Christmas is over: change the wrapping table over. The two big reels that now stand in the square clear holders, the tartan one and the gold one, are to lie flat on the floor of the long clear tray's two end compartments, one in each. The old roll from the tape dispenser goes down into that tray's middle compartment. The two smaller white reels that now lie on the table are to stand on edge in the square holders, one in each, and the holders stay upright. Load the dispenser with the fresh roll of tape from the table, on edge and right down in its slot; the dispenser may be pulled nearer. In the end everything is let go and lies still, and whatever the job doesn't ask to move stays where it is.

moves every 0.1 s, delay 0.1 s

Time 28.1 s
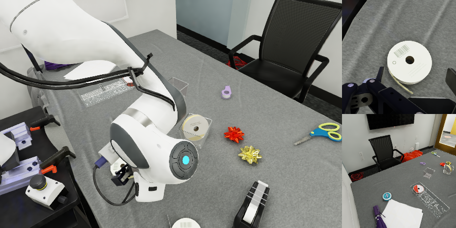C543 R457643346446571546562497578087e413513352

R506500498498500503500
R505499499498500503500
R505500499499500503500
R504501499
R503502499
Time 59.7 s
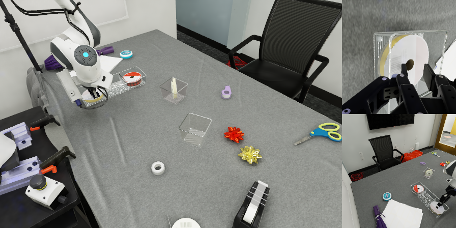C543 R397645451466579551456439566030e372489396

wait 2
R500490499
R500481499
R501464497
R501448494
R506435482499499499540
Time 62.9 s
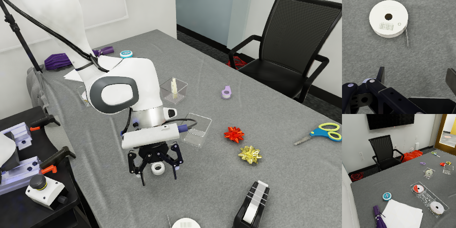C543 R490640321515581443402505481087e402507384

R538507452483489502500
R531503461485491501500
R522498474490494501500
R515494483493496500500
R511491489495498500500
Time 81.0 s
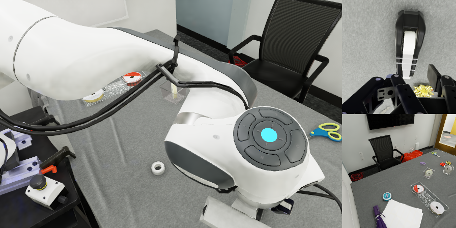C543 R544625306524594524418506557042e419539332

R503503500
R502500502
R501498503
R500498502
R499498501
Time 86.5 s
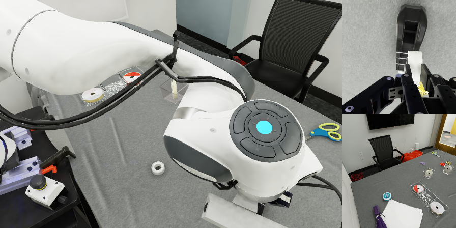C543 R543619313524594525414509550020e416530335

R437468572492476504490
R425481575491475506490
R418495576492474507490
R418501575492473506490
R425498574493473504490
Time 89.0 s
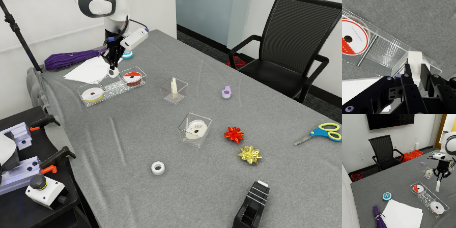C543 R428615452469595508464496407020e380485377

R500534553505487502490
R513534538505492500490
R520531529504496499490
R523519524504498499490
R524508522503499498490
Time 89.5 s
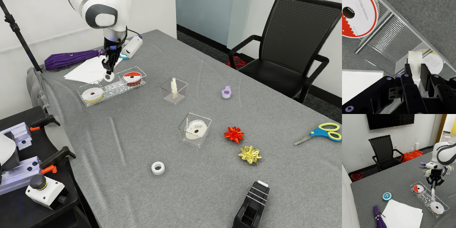C543 R422628460465593506475497403020e387491383

R525499521503499497490
R525495520503500497490
R524495520503500497490
R522495519503500497490
R520496518503500498490
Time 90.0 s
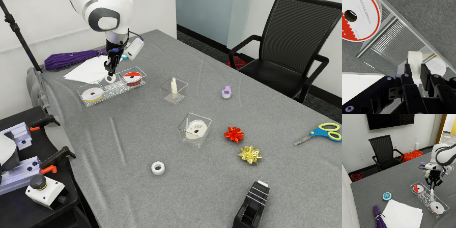C543 R424628462465594506476498403020e390494384

R516496516
R512496513
R507496508
R503496503
R500497500
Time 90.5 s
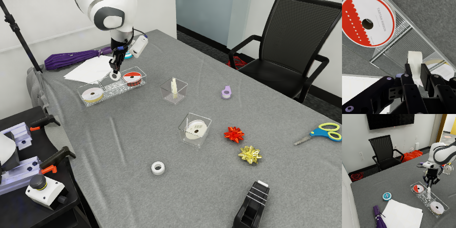C543 R428628466467594509476501403020e392496385

R499498498
R498498497
R498499497
R498499497
R497499497
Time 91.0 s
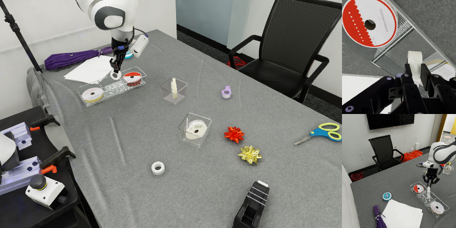C543 R429628466467594509476501403020e392496385

R497499497
R498499497
R498499498
R499499498
R499499498
R499499498
R503511500500499498490
R507523502500498496490
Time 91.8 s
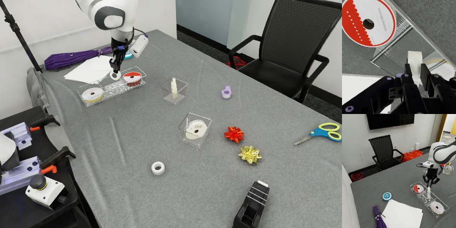C543 R428628466466594508476500403020e393497385

R506533503500499497490
R505540505
R503540505
R503536505501501499490
R502530505501502500490
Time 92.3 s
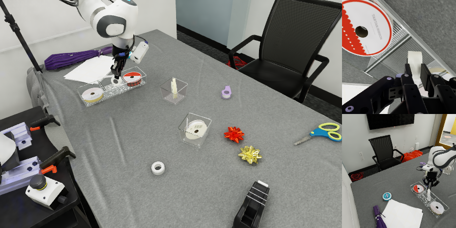C543 R428637465467594507477499403020e395500386

R501524504
R503517505
R505512506
R506509506
R506508506
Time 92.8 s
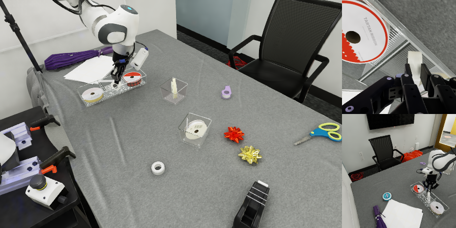C543 R427641464465593507476499403020e398502387

R506508506
R506508506
R505508505
R503506505
R503505504
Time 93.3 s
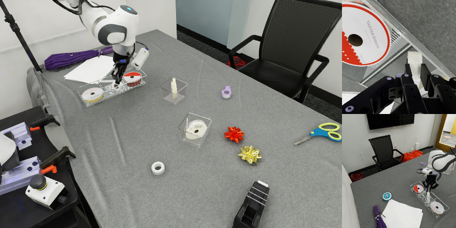C543 R428643465467594508476500403020e398503387

R502503503
R502502503
R501500502
hold
hold
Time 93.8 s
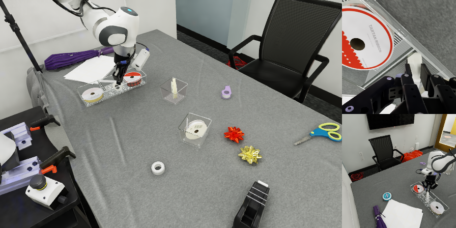C543 R428644466467594508475500403020e398504388

R499498500
R499498500
R499498499
R499498499
R499498499
R499498499
R499498499
R499498499500499501514
R499499499500499501512
R499499499500499501512
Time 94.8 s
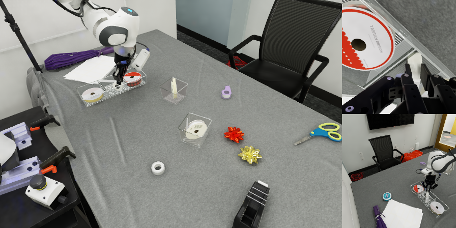C543 R428644466467594509475500403027e398504388

R499499499500499501505
hold
hold
hold
hold
hold
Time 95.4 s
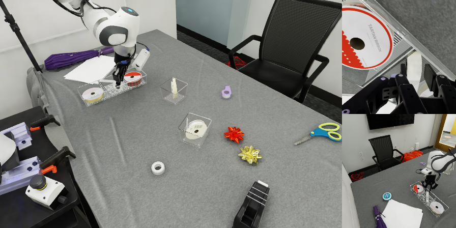C543 R428644466467594508476500403032e398504388

hold
hold
R500491500
R500482500
R501466498
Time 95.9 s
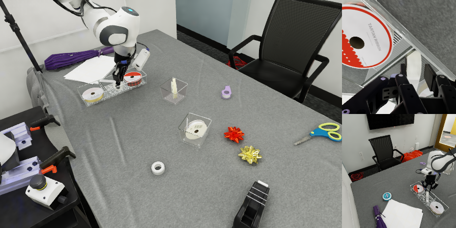C543 R428643466466594508476500403032e397503387

R501453495500501499500
R509449475501505500530
R516451456503509500530
R523468431504513501527
R526483414504516501517
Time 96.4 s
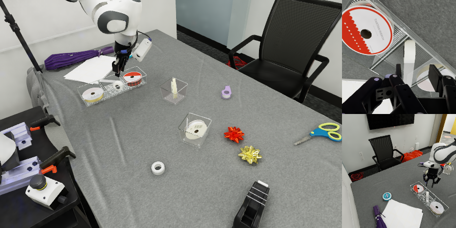C543 R434627460466593514469503405054e394496380

R526496406505518502508
R526502407505518502500
R527505410505518502500
R528506413505518502500
R529506415505518503500
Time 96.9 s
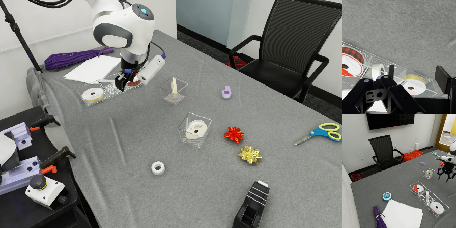C543 R448627426465589530448508415062e392491365

R528506416505518504500
R528507416505517506500
R529509418505517507500
R533512420506516508500
R537515422506516508500
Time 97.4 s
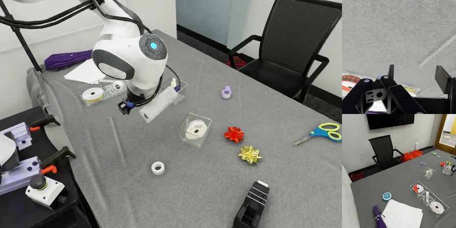C543 R460628393468584543429509430062e395493352

R539518423507516509500
R540520423507516510500
R539522427507515510500e531550451
R539524430507514510500e530555451
R534524439506512510500
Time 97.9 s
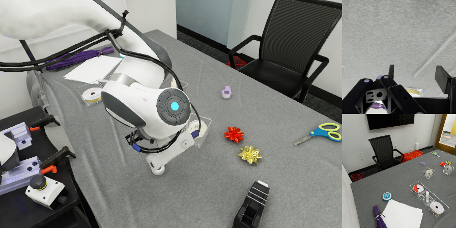C543 R473632364470576557416507446062e403503338

R530523446504510509500
R524521459501507509500
R520518468500506508500
R513514480498503506500
R508511488497502505500
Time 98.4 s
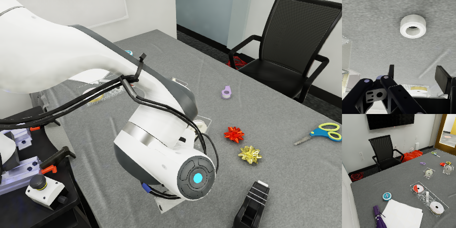C543 R482636349471570566411505455062e408516327

R503509492496501504500
R500508494496501504500
R498508494496500504500
R498508494496500504500
R499508496497500503500
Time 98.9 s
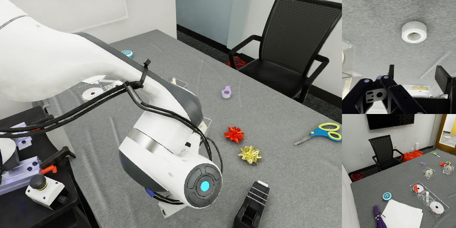C543 R483637347470570565410503456062e409519326

R500506498498500502500
R500504500
hold
hold
hold
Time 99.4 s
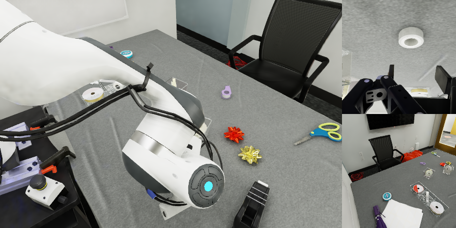C543 R483639347469570564410500456062e410521326

R499498499
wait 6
R501511500500499498500
R503524502500498496500
R502533504500498496500
R502539506500499497500
R501538507
R502534507499500498500
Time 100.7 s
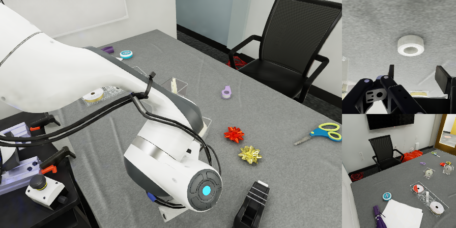C543 R481646348468570564411500455062e412524326

R502527505499500499500e504516493
R502522505499501499500e502513493
R504515504
R506510503
R507506502500502498500
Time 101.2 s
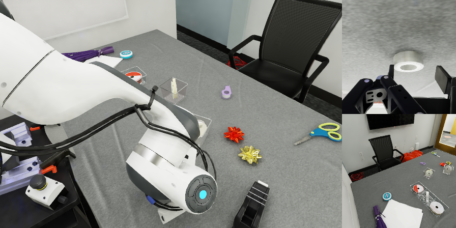C543 R479652349466570563411498454062e413527325

R508505502
R508505502
R506505502
R504504501
R502503501
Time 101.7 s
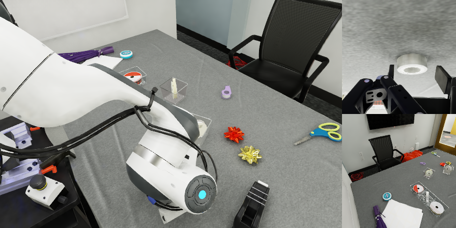C543 R481653350468571563410500455062e413528324

hold
hold
hold
hold
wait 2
R499500500500500500460
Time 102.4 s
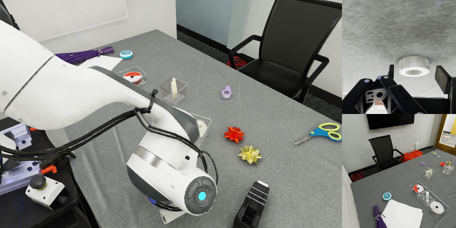C543 R481653350469571563410500456062e413529324

R499500500500500500460
R499500500500500500460
R499500500500500500460
R499500500500500500460
R499500500500500500460
